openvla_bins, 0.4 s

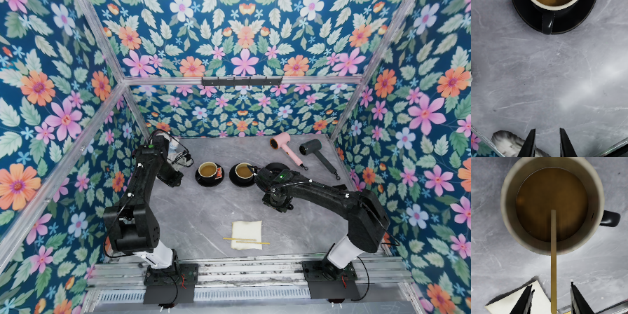R 169 213 834, 6 53 85, 86 41 -32, 37. L -254 109 820, 12 50 86, 81 46 -38, 21. Camera 876, 0 -64 -77

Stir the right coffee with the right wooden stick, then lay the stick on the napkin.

127 129 128 128 128 128 96 128 128 128 128 128 128 58
